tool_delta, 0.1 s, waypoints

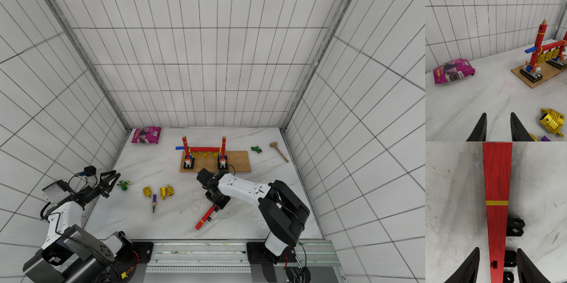R 17 763 243, 0 100 1, 76 1 -65, 42. L -434 601 316, 48 21 85, 87 0 -50, 29. Camera 794, -1 77 64, 100 1 0

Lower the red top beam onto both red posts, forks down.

R500496516500500498501 L500500500500500500499
